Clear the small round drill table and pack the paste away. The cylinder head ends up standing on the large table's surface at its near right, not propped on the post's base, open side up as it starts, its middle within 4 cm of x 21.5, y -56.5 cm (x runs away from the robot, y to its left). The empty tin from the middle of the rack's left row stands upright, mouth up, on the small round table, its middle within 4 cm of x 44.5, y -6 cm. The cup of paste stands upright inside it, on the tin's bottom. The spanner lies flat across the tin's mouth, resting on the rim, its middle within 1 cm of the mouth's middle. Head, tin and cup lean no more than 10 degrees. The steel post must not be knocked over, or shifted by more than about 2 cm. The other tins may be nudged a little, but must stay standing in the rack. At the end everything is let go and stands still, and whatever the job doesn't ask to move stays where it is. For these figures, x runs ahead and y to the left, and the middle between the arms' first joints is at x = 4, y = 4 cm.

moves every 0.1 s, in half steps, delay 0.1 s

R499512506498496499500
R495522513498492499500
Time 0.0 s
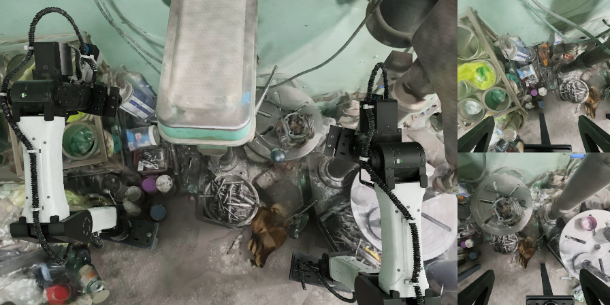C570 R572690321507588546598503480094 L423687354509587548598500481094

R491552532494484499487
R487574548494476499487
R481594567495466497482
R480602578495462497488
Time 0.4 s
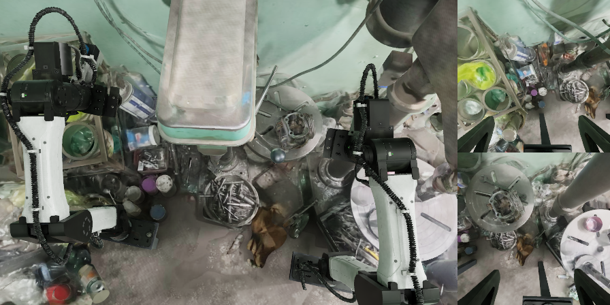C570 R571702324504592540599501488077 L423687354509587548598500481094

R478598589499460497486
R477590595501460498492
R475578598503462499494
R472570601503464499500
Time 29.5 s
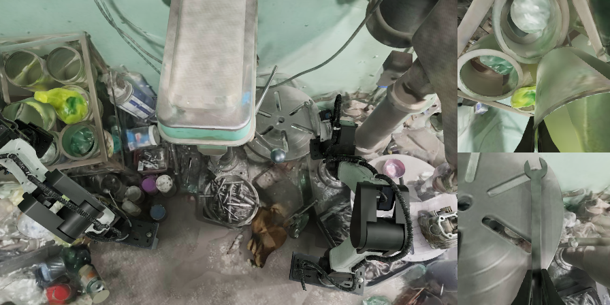C570 R574761353489578562599500516011 L365731347487581558418458540004

R494470510511498501491 L486466504506500510497
R491474511508498502491 L483468509508500511497
R491484509505498503491 L484476512506500510497
R491494504 L491490509505500507497
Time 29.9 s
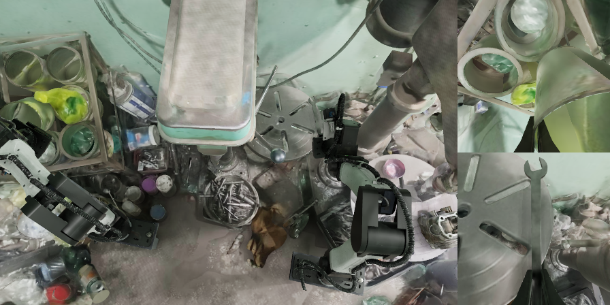C570 R575758354490576565599499515011 L364727347484580558419456539004

R494498503 L492494507504500505497
R495498504 L492496507504500505497
R496498503 L493496508
R498498503 L494498506
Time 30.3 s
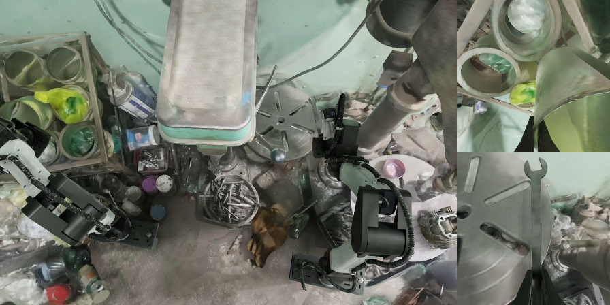C570 R575758354490576565599500515011 L364727347483579559420454539004

R498498503 L498500503
R498498503
R498498503
R498498503 L503504499
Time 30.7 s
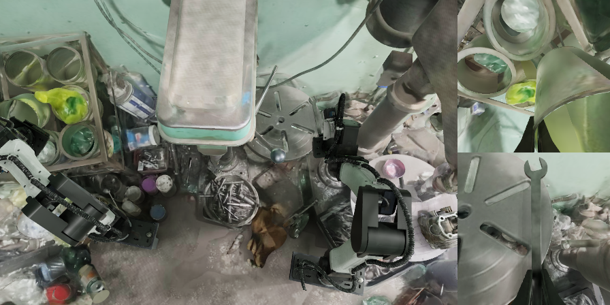C570 R575758354490576565599500515011 L363726348482578560421452538004

R496498503 L504506497
R496498503 L504506497
R498498503 L504506497
R498498503 L504506497
R498498503 L504506497
L504506497
L504506497
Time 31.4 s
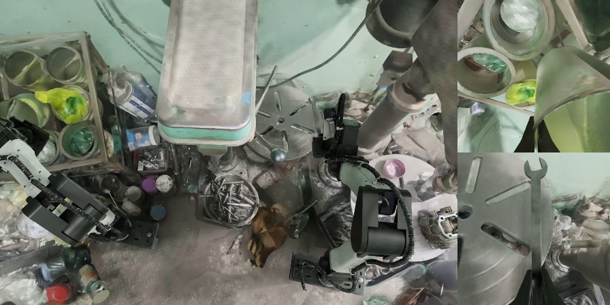C570 R574758354490576565599500515011 L363726348482578560421452538004

L504506497
L503504499
hold
hold
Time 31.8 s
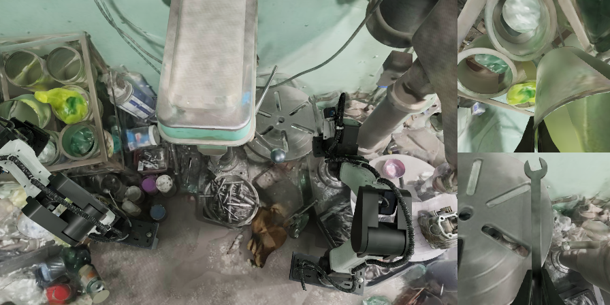C570 R574758355490575565599500515011 L363727348482578560421453538004

hold
R498504499 L510498494495508502497
R497508501 L522494489491514504497
R495514502496498500491 L546488475480528512497
R492522502496496500491 L568480464471542516497
R489530503493496501491 L591474455461556522497
R488538500491496500491 L603470447453566527497
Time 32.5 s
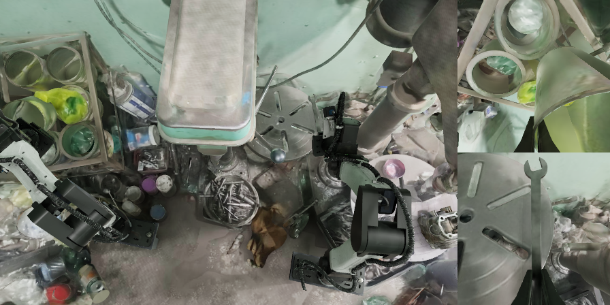C570 R574758356489575565599500516011 L371725344485582555432452555004

R488534500491496500491 L608466441451572530497
R492526502494496499491 L610466433449576531497
R496518500496498500529 L606472428449578531497
R497516498496498500529 L602476428450580532497
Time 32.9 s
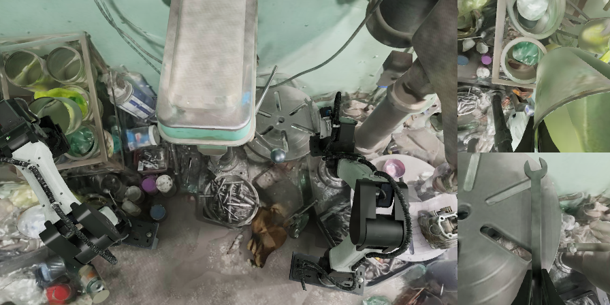C570 R573761356488577563599501517017 L388719339490590543467456583004

R497516496496498500522 L592484432457584529497
R498520492494498499500 L585488437465586526497
R498524487492498498500 L578490442471588523497
R498524487492498498500 L575490448477592521497
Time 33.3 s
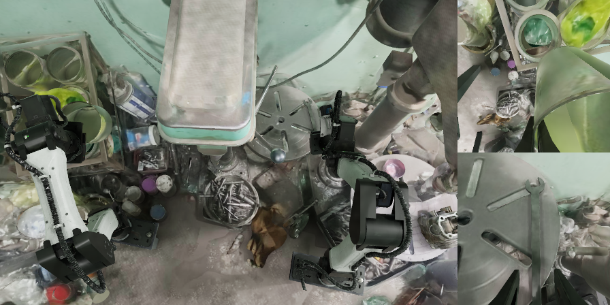C570 R573760357488576564599501517038 L404717333494594534513467593004

R498504487497498498500 L573492451479596521497
R500478488504500497500 L574494454480596519497
R500456488510500499500 L573496456480596519497
R500438488515500497500 L573496456480596519497
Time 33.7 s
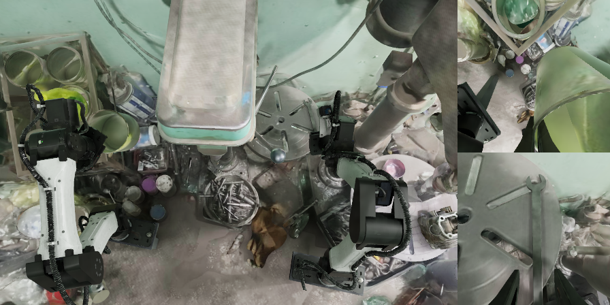C570 R572760357488575564598501518038 L417717329502595531559474576004

R497440473509498496500 L569496454482596520497
R493460455499498497500 L565492454485596519497
R485472416482494495500 L559490451489594519497
R477476377469492494500 L556490449492594518497
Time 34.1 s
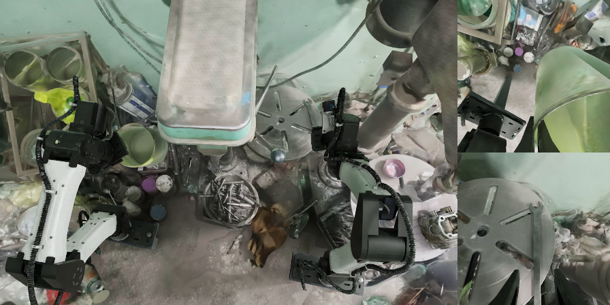C570 R571748357488570570598499519038 L430717324509597524591483538004

R472468345460490494500 L552492444495594518497
R471464326455488491500 L545494440495594518497
R469476313449484488500 L540498435495594518497
R467488308446482486500 L539502434497594519497
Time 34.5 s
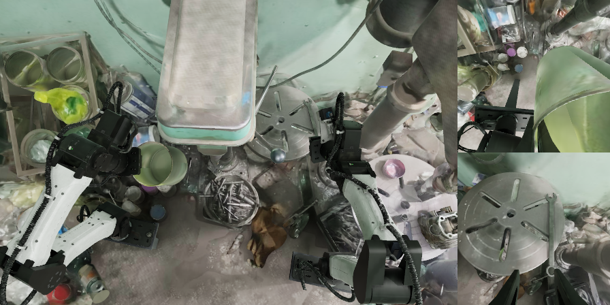C570 R564736339483576562597501526038 L441717317514597520599488488004

R460490313453472485500 L537504434497594519497
R456486320463464484500 L534506434497592519497
R448484325476452486495 L534514434496590520497
R442486328482444488495 L534518434497588521497
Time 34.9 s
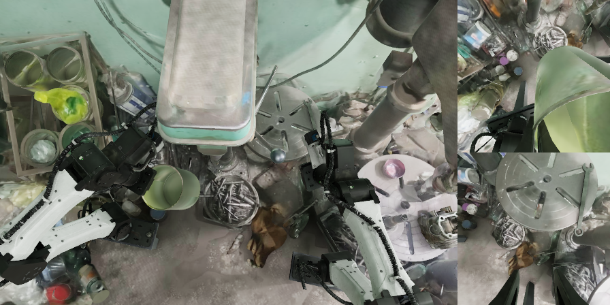C570 R553730315474584548590502544037 L451716307520597514580492441004

R440492332486440488494 L538530436497582521497
R437500333486438488500 L543538439497576521497
R439502343490440492500 L553552445497566521497
R441502355497446498500 L568560448498558520497
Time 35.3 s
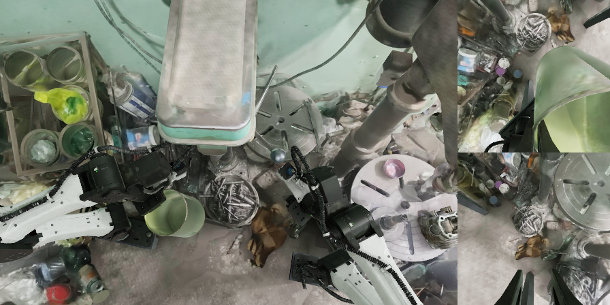C570 R538725292457583535565501576031 L459720296518598506547496412004

R439496384508454511500 L577566460503542520497
R432496408516460520500 L584566471504528521497
R423496432525464532500 L587560491509510521497
R408486451532466545500 L588552503512498520497
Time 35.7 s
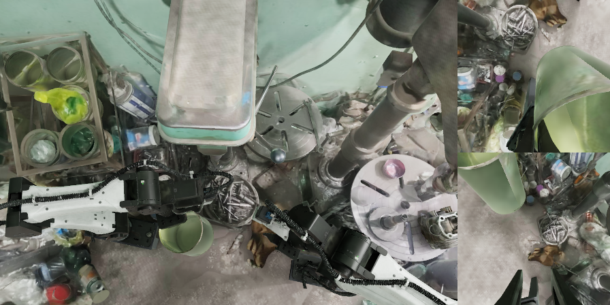C570 R524722272438575521534502594031 L472731289508600503527500404004

R400478470533470548500 L586532514512492516497
R395472483531474547500 L592514519510490510497
R404478500524484531500 L588502523509490505497
R415494510519492515500 L579502523506492506497
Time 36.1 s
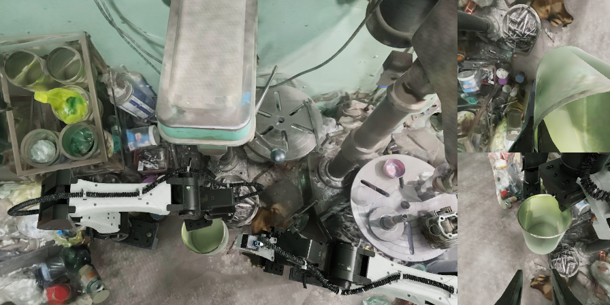C570 R509720265420559513514497599031 L486736291502600507528506404004

R432510519513498498500 L564502522505494507497
R446514523510502490500 L556502519502494508497
R461500524508504493500 L540502518501496510497
R471484523510506499500 L527502517501496510497
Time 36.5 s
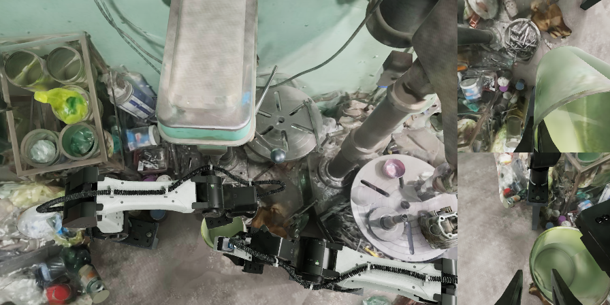C570 R499727266426566510511496599031 L497736293504600508529506405004

R485478519511506504500 L509504512503496511497
R493482517511506504500 L500504509502496513497
R498486515510504503500 L495506509502498513497
R500486516510504503500 L495506509500498512497
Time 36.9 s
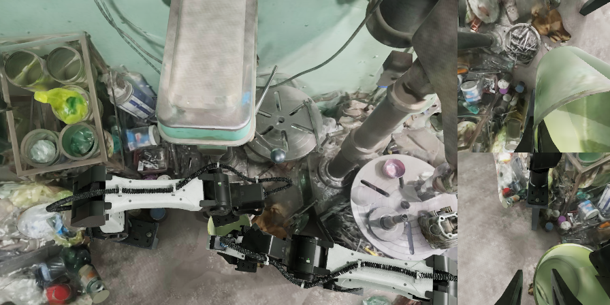C570 R497726266426566511511496599031 L499736293504600508530506405004

R500486516510504503500 L493506508500496512497
R499486518510506503500 L493506508500498512497
R500486516507506504500 L490506506501498510497
R500488512507504504500 L486504504501498510497
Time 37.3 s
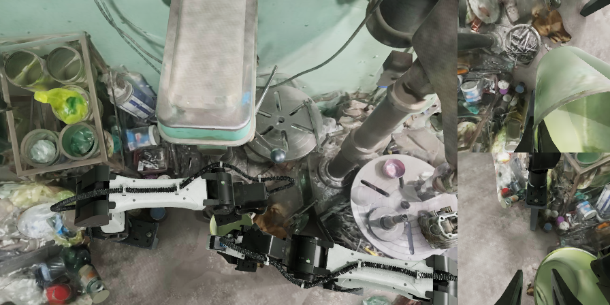C570 R497725267426565513512493599031 L500737294503600508530507405004

R501492507 L486500501501498507497
R501494503 L488500500501498507497
R502496501 L493500501
hold
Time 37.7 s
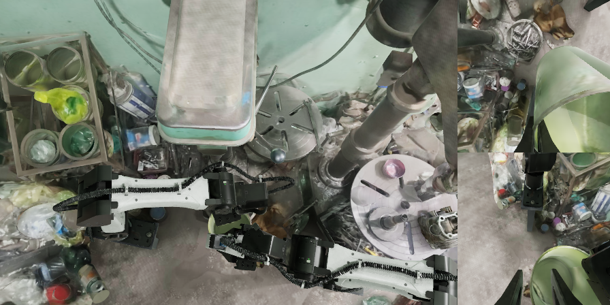C570 R497724268425565515513491599031 L499737294499600509530508405004

hold
hold
R501504498
R501504498
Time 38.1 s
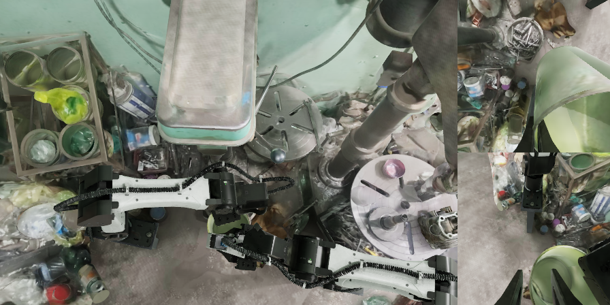C570 R497724268425564515513491599031 L498737295499600509530509405004

R501504498
R501504498
R500504500
hold
R500512500497500496500
R499518497498500492500
R497538496494500485500
R497558496494500478500
R499568497494500474500
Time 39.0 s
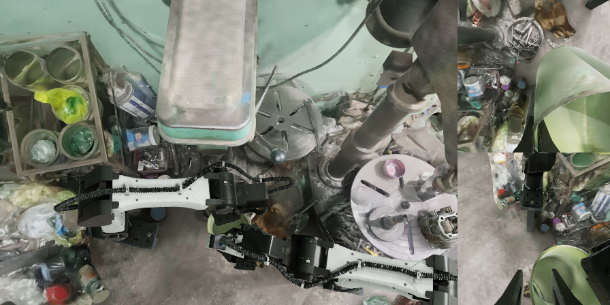C570 R497727269427567515512492599031 L498737295499600509530509405004

R500570496492500473500
R502562497493500476500
R505558496495500476500
R505542496496500482500
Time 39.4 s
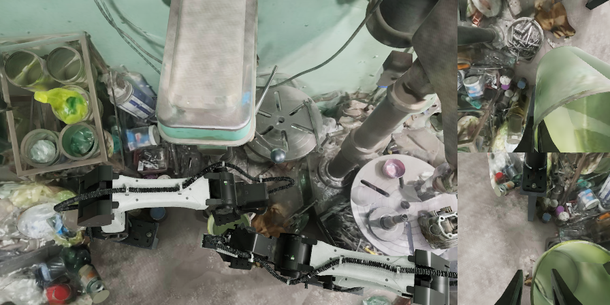C570 R496735269435575513511493599031 L498737295499600509530509405004

R505534496496500486500
R505524496497500489500
R505518496498502492500
R505516496498502492500
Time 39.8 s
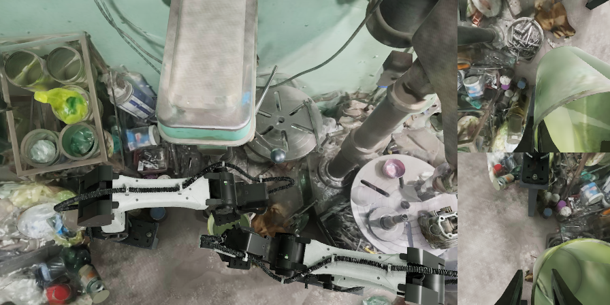C570 R496738269438577513511493599031 L498737295499600509530509405004

R505516496498500492500
R506514497497502494500
R506514497497502494500
R506512497498502495500
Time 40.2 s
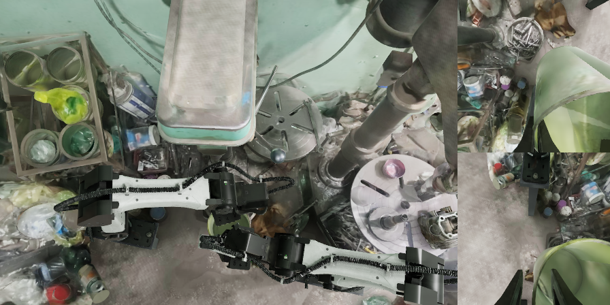C570 R496738268438578512511493599031 L498737295499600509530509405004

R505512498498502495500
R505510498
R504506500
R505504498
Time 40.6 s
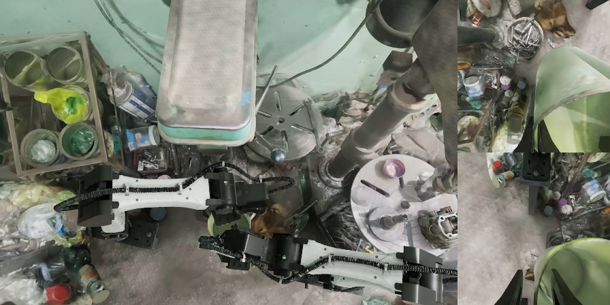C570 R496739268439578512511493599031 L498737295499600509530509405004

R505504498
R505504498
R504502500
hold
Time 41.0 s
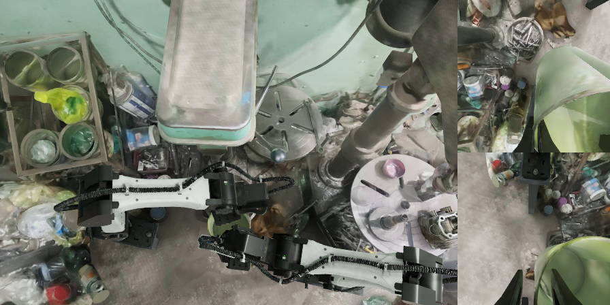C570 R497739268440579512512493599031 L498737295499600509530509405004

hold
hold
R500500500500498500469
R500498500500498500469
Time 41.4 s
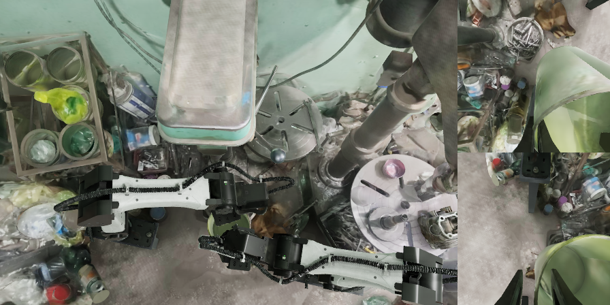C570 R497739269440579514513492599012 L498737294499600508530508405004

R500500500500498500489
R499500497497498501492
R499500497497498501492
R500500496497498501492
R500500496 L498500503501498498521
R500500496 L498500503501498498521
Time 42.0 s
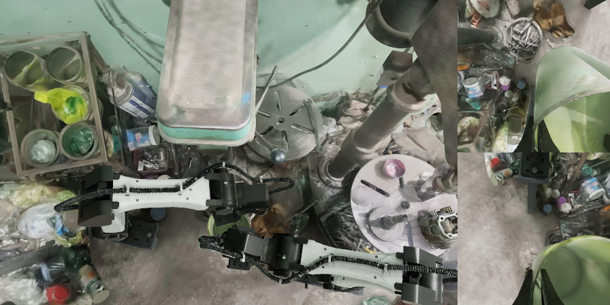C570 R497739268440579513512492599009 L499737294499600508530508405008

L499500502500500500516
R497496498
R496496500 L499500493
R496496500 L500500496
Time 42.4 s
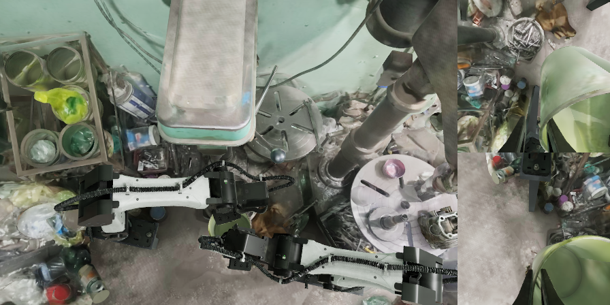C570 R498740268441580512511493599009 L498737295499600509531509405023

R495496502 L500492496500502496500
R495496502 L500482496499502493500
R496496503 L498460495500502484500
R495496502 L494440494502502476500
R495496502 L470426488499506472500
R496496500 L447428484497508476500
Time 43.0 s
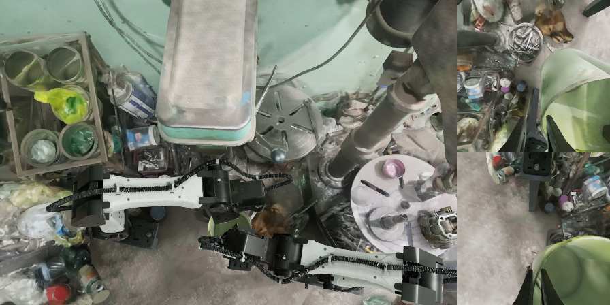C570 R498740268441580512511494599009 L498729295509599510532507406023

R495496502 L403448476492510486500
R495496502 L374466467488514498500
R500496504 L351482472485510506500
R505496507 L345486483484504507500
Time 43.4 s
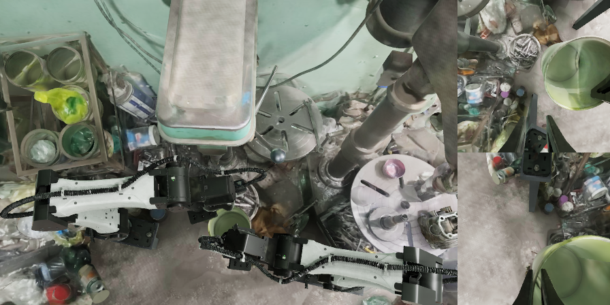C570 R497740268441580512511493599009 L484719293520598509530503405023

R530492524498500503492 L348496510488486509500
R556488543496498503492 L352502528490472510500
R593484563495496504492 L368508541490460513500
R619490566493488501492 L380512543490456510500
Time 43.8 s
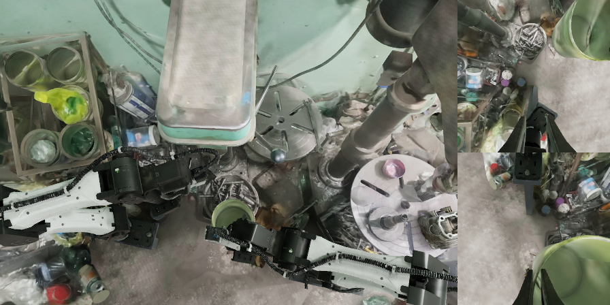C570 R502735276436576514516495599009 L462716301520597512548501412023

R634498559490482494492 L402512537491456509500
R636500543486474492492 L415514530490456506500
R631490524484470491492 L428512526492456502500
R620462519487466499492 L433512527493454501500
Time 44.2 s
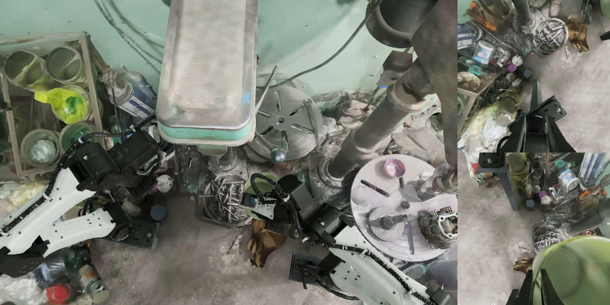C570 R526734294439578517523497597009 L447715311514597518574502433023

R608446519491466504492 L437510527494454499500
R606446515490466506492 L442508527494454499500
R585454520490466506492 L444508531493454496500
R565460527486468508492 L447506534496454495500
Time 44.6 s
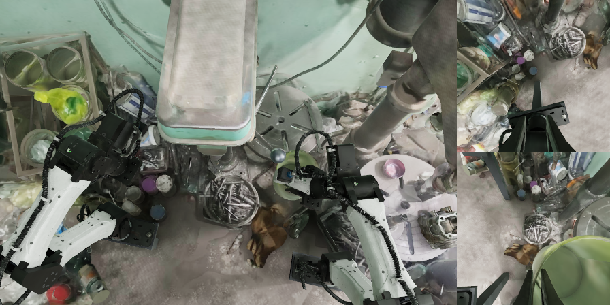C570 R547726308441579516520496598009 L435715318507597522592502461023

R534472546487472511492 L453504536497458494500
R512482564487478511492 L463502539499462493500
R493488574489484512492 L478498536502474492500
R482490582489490512492 L491494534505482491500
